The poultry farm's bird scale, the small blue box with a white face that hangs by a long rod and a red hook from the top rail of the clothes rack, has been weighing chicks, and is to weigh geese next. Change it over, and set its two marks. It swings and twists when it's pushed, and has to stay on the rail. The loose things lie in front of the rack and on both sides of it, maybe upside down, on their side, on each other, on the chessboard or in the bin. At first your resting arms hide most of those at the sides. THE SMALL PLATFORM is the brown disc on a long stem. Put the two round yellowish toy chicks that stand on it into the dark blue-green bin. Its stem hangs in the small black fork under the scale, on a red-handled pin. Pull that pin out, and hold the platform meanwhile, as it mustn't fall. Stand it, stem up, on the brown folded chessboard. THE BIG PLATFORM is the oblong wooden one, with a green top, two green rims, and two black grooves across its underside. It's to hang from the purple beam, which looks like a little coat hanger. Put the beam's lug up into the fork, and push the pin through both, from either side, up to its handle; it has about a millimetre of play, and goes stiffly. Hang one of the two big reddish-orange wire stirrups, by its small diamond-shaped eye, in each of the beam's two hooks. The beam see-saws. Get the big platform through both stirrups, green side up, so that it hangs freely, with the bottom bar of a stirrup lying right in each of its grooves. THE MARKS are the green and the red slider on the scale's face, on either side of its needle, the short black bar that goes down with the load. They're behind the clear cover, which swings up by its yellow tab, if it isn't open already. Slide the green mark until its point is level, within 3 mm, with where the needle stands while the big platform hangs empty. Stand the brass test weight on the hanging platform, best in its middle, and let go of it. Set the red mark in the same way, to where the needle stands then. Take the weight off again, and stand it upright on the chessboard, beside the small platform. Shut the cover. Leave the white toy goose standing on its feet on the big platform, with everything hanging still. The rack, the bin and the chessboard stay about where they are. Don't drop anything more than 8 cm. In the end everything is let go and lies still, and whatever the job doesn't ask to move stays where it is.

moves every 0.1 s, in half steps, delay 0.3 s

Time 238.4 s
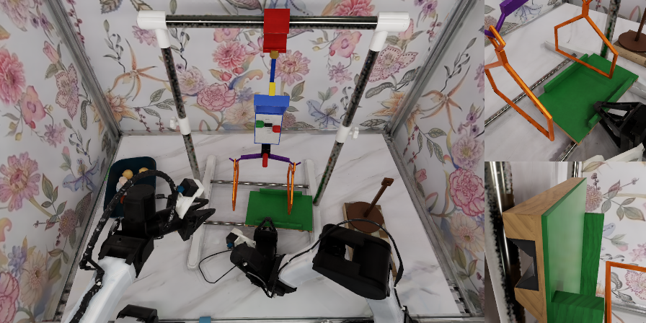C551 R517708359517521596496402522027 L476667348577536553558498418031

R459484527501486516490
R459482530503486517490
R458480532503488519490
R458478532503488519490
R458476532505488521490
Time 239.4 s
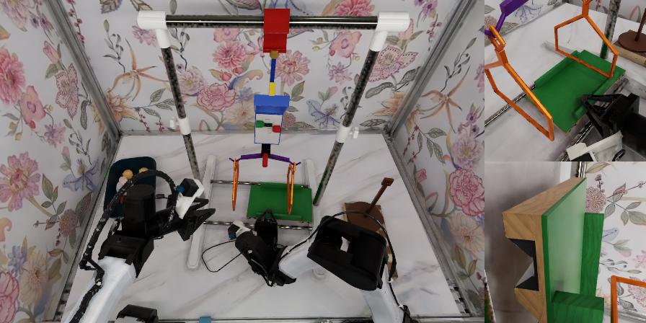C551 R518710367517522596494403523027 L476667348577536553558498418031

R459478513505488518490
R462478513505490518490
R472482509504492515490
R482488505504494512490
R492492501503498507490
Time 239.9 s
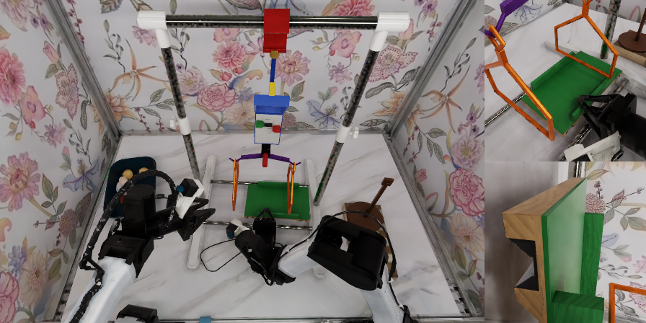C551 R516709368514523596496403523027 L476667348577536553558498418031

R497496500
hold
hold
hold
R500492500501500508490
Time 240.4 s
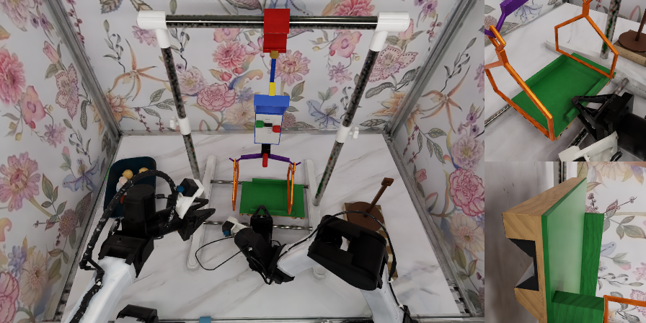C551 R512707369509522597501402522027 L476667348576536553558498419031

R500484500503500519490
R497472500505500535490
R497462500507500546490
R497454500506500551490
R498446499508500552490
R487448501505500545490
R478456500505500535490
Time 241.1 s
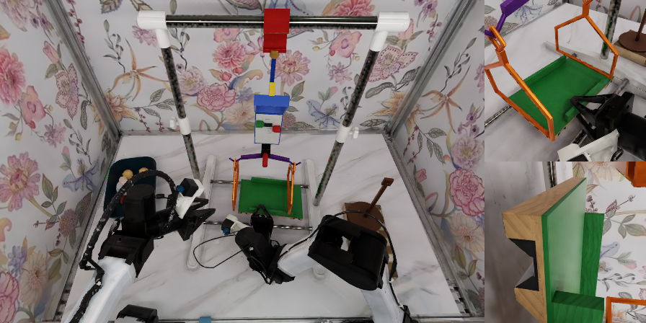C551 R511706369507521597512403521027 L476667348576536553558498419031

R468464500503500527490
R460462501504498522490
R458466500502500514490
R459474496499498504490
R460480494497498491490
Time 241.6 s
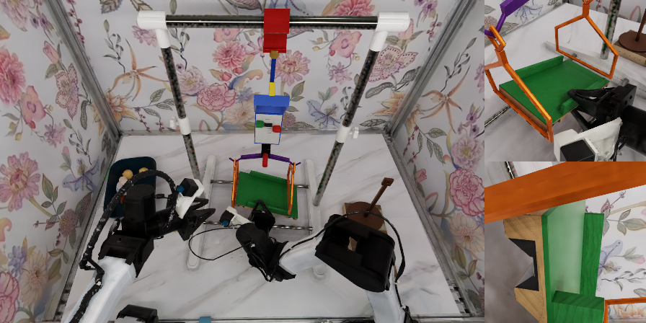C551 R509700370504519598532407517027 L476667348576536553558498419031

R465488495494500477490
R467492494495502465490
R470496494494502457490
R484500491494502449490
R496500492493502447490
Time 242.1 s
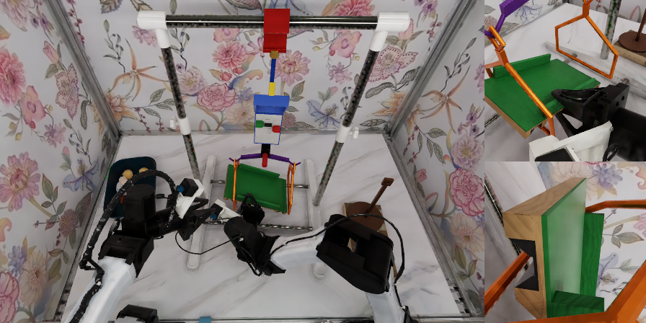C551 R500693372502518598533407517027 L476667348576536553558498419031

R514502490496504453490
R523502492497504462490
R530502489498504474490
R534502490498504482490
R537500489499504487490
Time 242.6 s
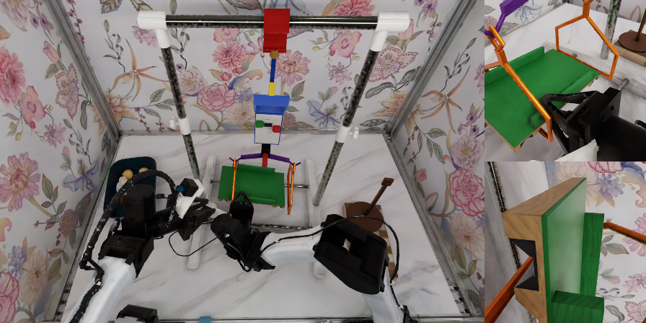C551 R496692372505520598513403519027 L476667348576536553558498419031

R528492491500502493490
R526480491
R526472494
R528468495
R529470496
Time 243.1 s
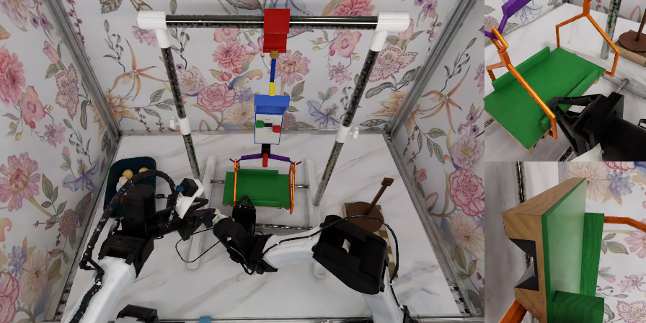C551 R500696370508522597501402522027 L476667348576536553558498419031

R524472497
R517476497
R511476498
R509476497
R509476497
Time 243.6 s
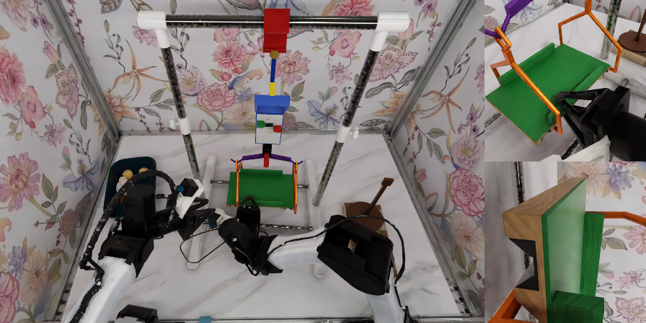C551 R503695370508521597500402521027 L476667348576536553558498419031

R509478497
R509480497
R508488499
R506496499
hold
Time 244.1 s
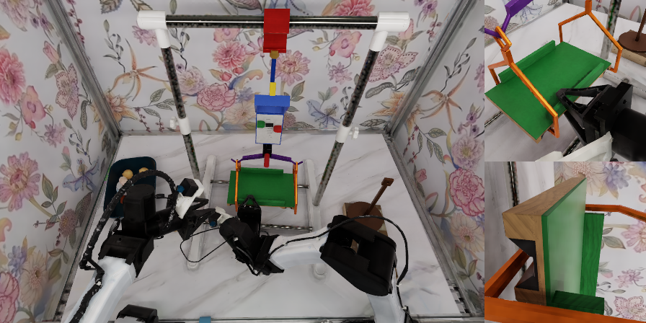C551 R503693370508520598502402520027 L476667348576536553558498419031

hold
hold
hold
hold
hold
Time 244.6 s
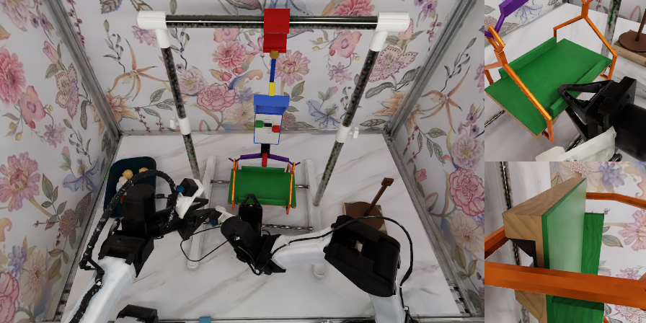C551 R504692370508520598503402520027 L476667348576536553558498419032

hold
hold
hold
hold
hold
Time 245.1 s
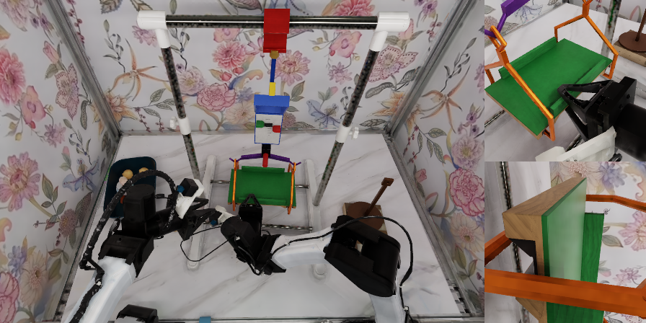C551 R504692370508520598503402520027 L476667348576536553558498419032

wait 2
R502508501500502497490
R504514501
R504514501
R502514501
R500520503
R499526502
R499526502
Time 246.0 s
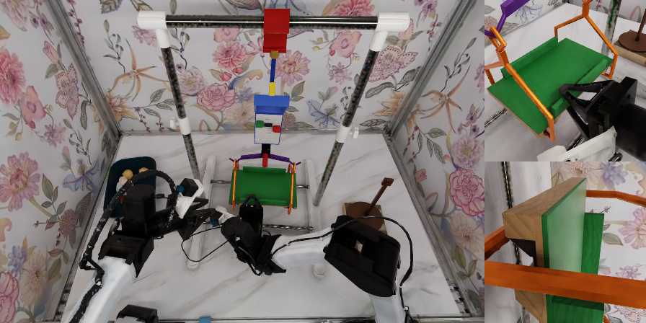C551 R504692369509520598502402520027 L476667348576536553558498419032

R498532503
R498534503
R498534503
R499536502
R498536503
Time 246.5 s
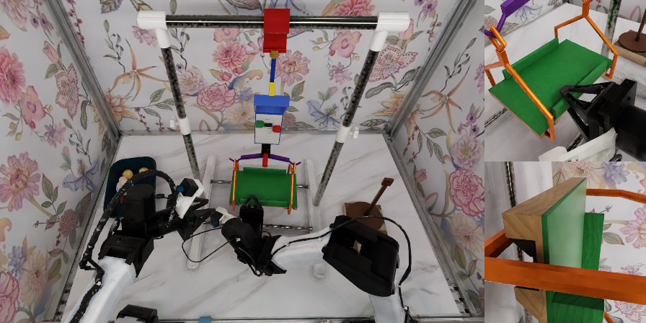C551 R505693369509520598502402520027 L476667348576536553558498419032

R498534503
R498530503
R499524502
R499520502
R499520502
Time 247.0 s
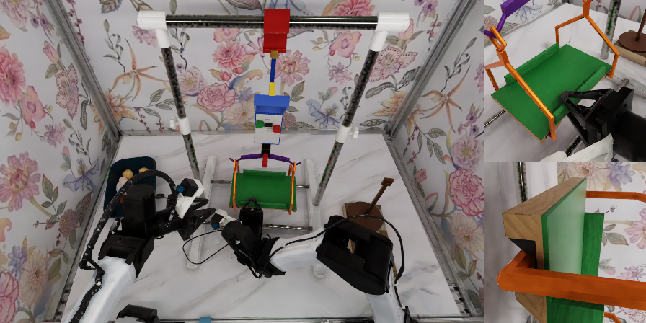C551 R505697369509520598502402520027 L476667348576536553558498419032

R499520502
R499520502
R499520502
R499514502
R497510500
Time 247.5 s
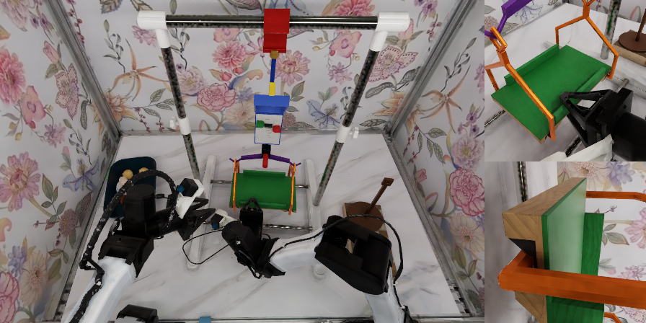C551 R505697369509520598502402519027 L476667348576536553558498419032

R497506500
R498504499
R498504499
hold
R498504499
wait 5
R497502500500500497519
R497502500500500497519
R497502500500500500517
hold
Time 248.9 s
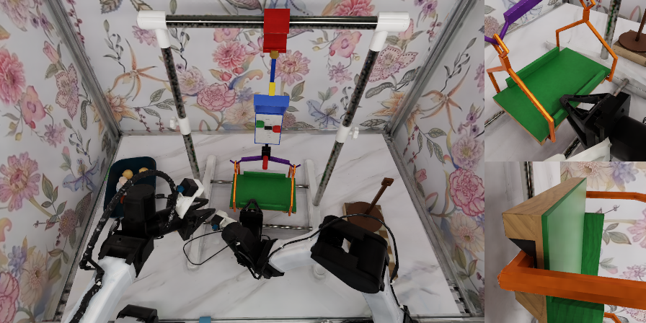C551 R505699370510520598502402519027 L476667348576536553558498419032

R497494500
R497494500
R496494485 L484514501500496500500
R494492467 L467528502499492502500
R494482445 L454544500498490503506
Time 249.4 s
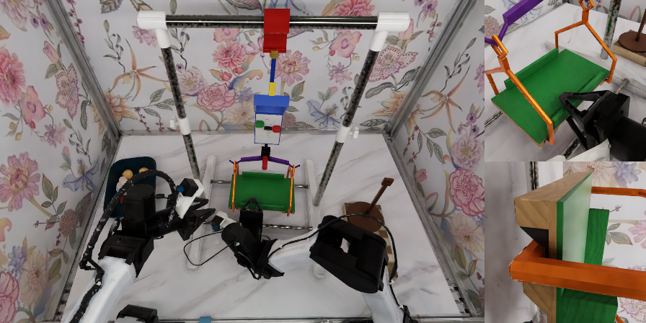C551 R505700370510520597501402520044 L476667348576536553558498419032

R494470428 L451556493496492502506
R501442428502502504500 L455560488496494502506
R513418436505502506500 L456558486497496500500
R520428460507504505500 L476540486
R526428479507504505500 L476538486500502500500
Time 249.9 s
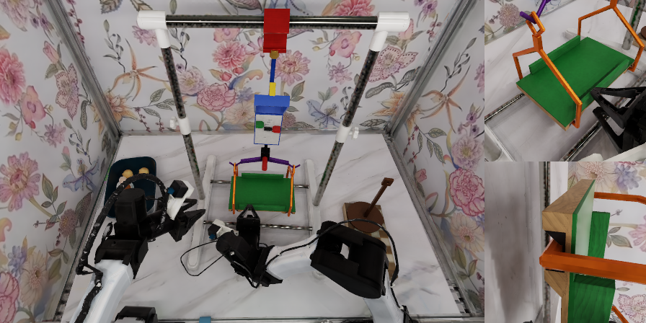C551 R503701364508521597498402521044 L469671350571538560565498424037

R530436492506500499500 L472540488502500501500
R531428497507496497500 L459554489499496502506
R527414499508494499500 L458560488497496500506
R520406502508490503500 L459558489497498500507
R519408504508490503500 L462556488499498502500
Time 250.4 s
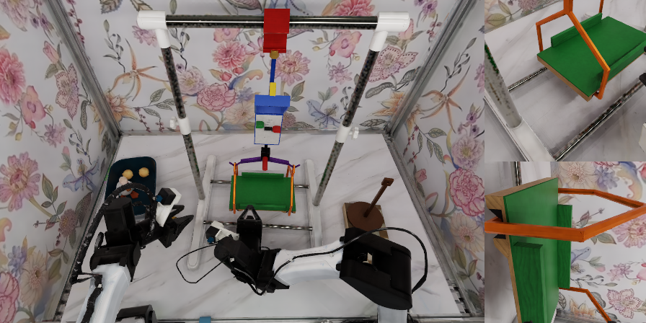C551 R503688356506519598500402519044 L458680350565540565571498430041

R521412505508488503500 L462556488499498502505
R519416504506488502500 L462556488500498500500
R517416504507486500500 L461556490500498500505
R515414503506486502500 L464556489500498500500
R515414503506486502500 L464554489502498501505
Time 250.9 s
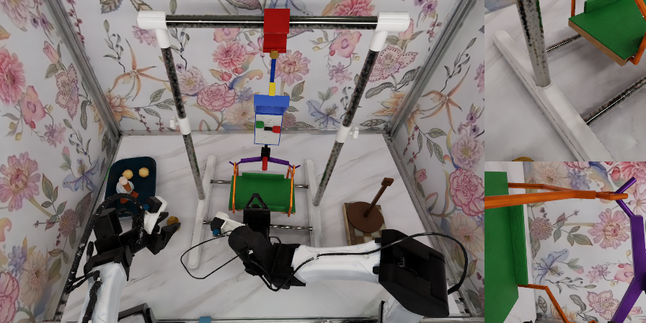C551 R506672357501515599499401515044 L446690350558543569577498437050

R516412501508486503500 L464552489502498501500
R515410503509486501500 L465550490503498500505
R515408503509486501500 L468548490503498500500
R512404504508486503500 L488532489
R513400502508486503500 L505516489506506499500
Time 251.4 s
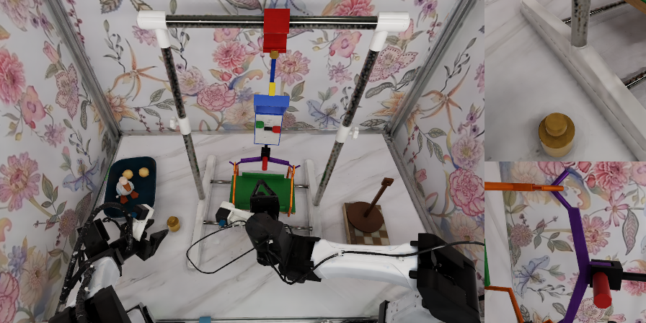C551 R509658358494511599498401511044 L435700350551546573583497444057

R513400502508486503500 L517504490505508496500
R516402501508486503500 L518504488503508495500
R516406501507484500500 L519506487500506493500
R516408499507484500500 L519508487500506493500
R512430496506488502500 L515508489499504492500
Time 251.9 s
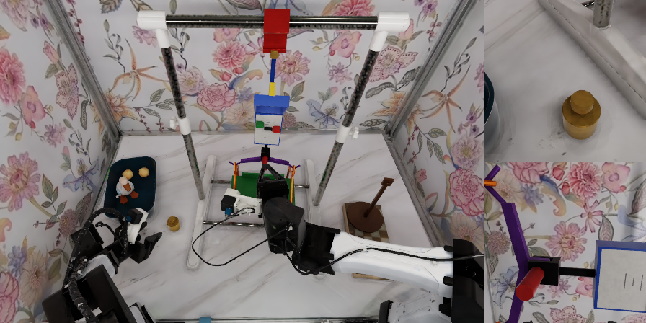C551 R511645359488508599498400508044 L430704350548547574584500446059

R511436495506488502500 L510504492
R509442497504490501500 L505502496
R511440498504490501500 L504502498
R513440495507492505500 L501502498
R515446493505492506500
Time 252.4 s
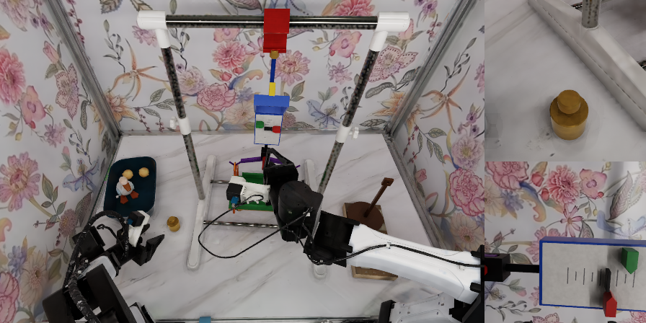C551 R513632360482505598497400505044 L432705349551545573583498444059

R512452494504492505500
R513452495504494505500
R513452495505494506500
R515452493505494506500
R515452493505494506500
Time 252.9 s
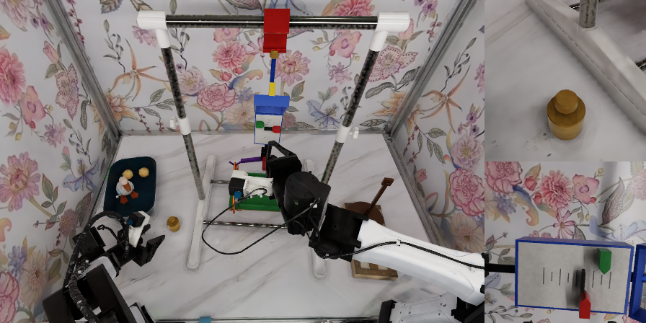C551 R514626361479505598496400504044 L432705349551545573582498443059

R515452493505494506500
R513458492505496506500
R513464492505496506500
R511468491505498506500
R511470491504498508500
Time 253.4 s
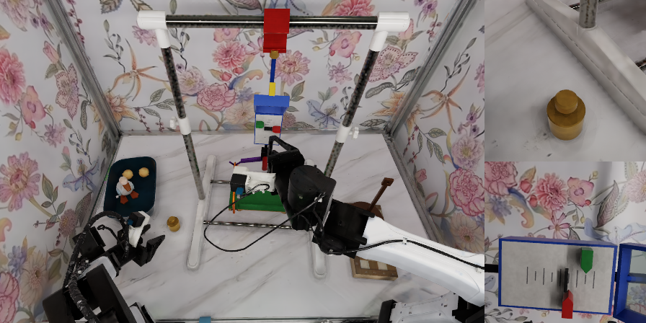C551 R514623361477504597495400503044 L432705349551545573582498443059

R513470492504498508500
R513468492504498508500
R510470492504498508500
R508478496503498507500
R503492500
hold
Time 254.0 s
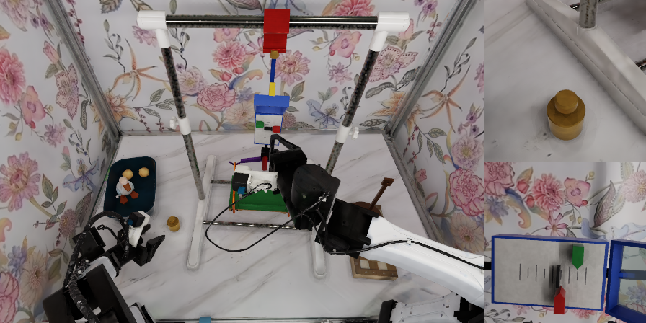C551 R515620361476503597497400502044 L432705349551545573582498443059

R496504502
R497504500
R497504500
R497504500
R499504502
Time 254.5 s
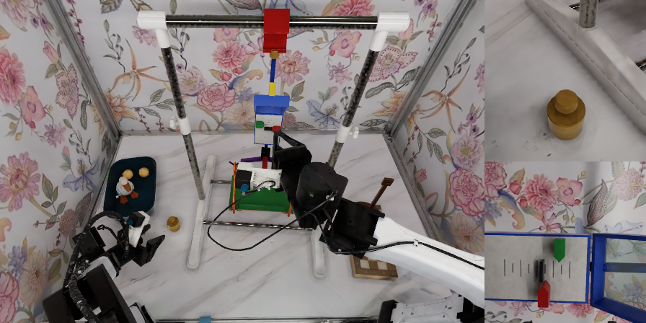C551 R516618360475501597499400501044 L432705349551545573582498444059

R499504502
R497504500
R497504500
R499504502
R499504502
R499504502
R499504502
R499504502
R499504502
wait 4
R485506514
R470508525
R458510539
R458500539
R467488533505498506500
R479478520507498507500
R486474517507498507500
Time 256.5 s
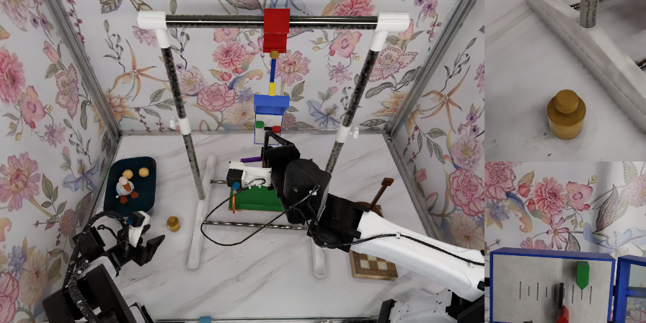C551 R512622364476504597496400503044 L432705349551545573583498444059

R490474518505498506500
R492476521505498506500
R494482515504498505500
R494484513
R492482511
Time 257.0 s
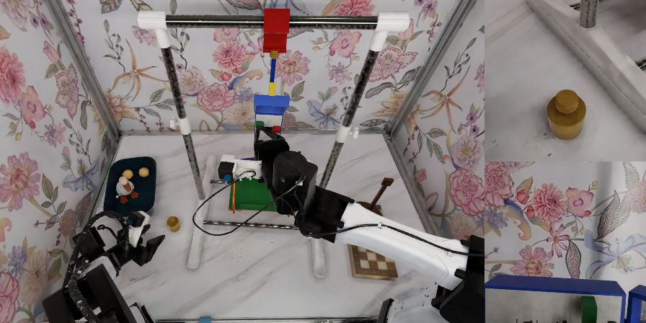C551 R507623370475504597497400503044 L432705349551545573583498444059

R491482516
R493484517
R495486511
R495484504
R497482498
